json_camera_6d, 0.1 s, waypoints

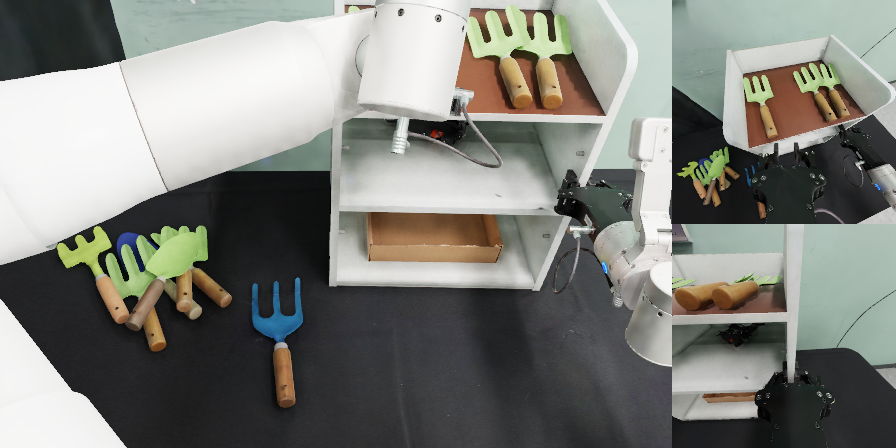R 310 -56 761, 0 -56 83, 100 2 1, 11. L 85 -128 624, 15 -9 98, 97 19 -13, 29. Camera 719, 3 -69 -72
{"right": {"position": [0.310, -0.056, 0.761], "rotation": [0.024, -0.829, -0.559, 1.000, 0.021, 0.012], "gripper": 0.011}, "left": {"position": [0.085, -0.128, 0.624], "rotation": [0.173, -0.978, -0.115, 0.974, 0.188, -0.130], "gripper": 0.029}}

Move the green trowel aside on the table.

{"right": {"position": [0.310, -0.056, 0.761], "rotation": [0.020, -0.833, -0.553, 1.000, 0.017, 0.010], "gripper": 0.000}, "left": {"position": [0.003, -0.081, 0.649], "rotation": [0.194, -0.980, -0.056, 0.968, 0.200, -0.152], "gripper": 0.029}}
